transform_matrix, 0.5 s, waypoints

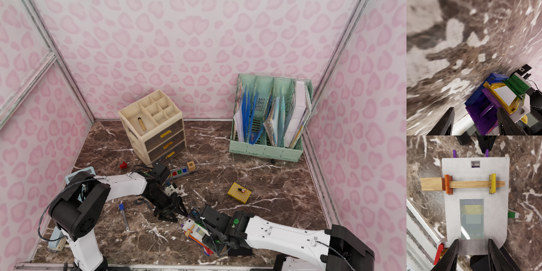R 123 -75 78, 18 27 -95, 82 -57 0, 40. L 205 48 38, -32 -63 -71, 20 -77 60, 53. Camera -103 -57 912, 63 2 -77, 1 -100 -1
right matrix: 0.535 0.825 0.183 0.123 0.780 -0.565 0.267 -0.075 0.324 0.000 -0.946 0.078; gripper: 0.040
left matrix: 0.928 0.198 -0.315 0.205 -0.049 -0.775 -0.630 0.048 -0.369 0.600 -0.710 0.038; gripper: 0.053

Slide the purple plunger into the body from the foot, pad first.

right matrix: 0.548 0.825 0.137 0.112 0.807 -0.565 0.174 -0.096 0.221 0.015 -0.975 0.059
left matrix: 0.899 -0.160 -0.408 0.200 -0.416 -0.606 -0.678 0.048 -0.139 0.779 -0.612 0.034; gripper: 0.052
